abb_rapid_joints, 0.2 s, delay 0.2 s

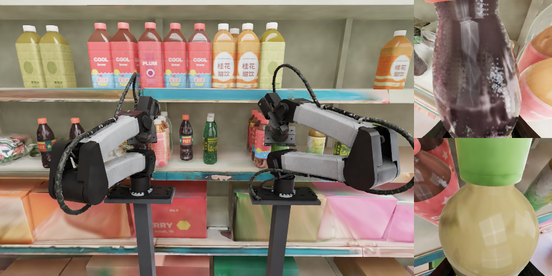R joints 26 15 24 -59 35 28, 162 -259 133, 73 -28 -62, -30 -95 8, 62. L joints -11 8 16 -40 -31 -17, 191 282 140, 81 37 -45, 41 -91 -2, 62. Camera -654 8 391, 96 1 -28, 1 -100 0
T_ROB_R: MoveAbsJ [26.3,14.7,24.5,-59.3,35.5,28.2], vmax, fine, tool0;
T_ROB_R: g_MoveTo 62.5;
T_ROB_L: MoveAbsJ [-11.2,8.0,16.0,-40.1,-31.5,-17.2], vmax, fine, tool0;
T_ROB_L: g_MoveTo 61.6;

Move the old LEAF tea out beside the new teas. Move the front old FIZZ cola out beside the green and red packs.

T_ROB_R: MoveAbsJ [-19.4,10.6,16.1,-24.5,-8.6,-9.8], vmax, fine, tool0;
T_ROB_R: g_MoveTo 21.3;
T_ROB_L: MoveAbsJ [33.2,29.0,8.8,5.1,14.2,6.7], vmax, fine, tool0;
T_ROB_L: g_MoveTo 21.0;
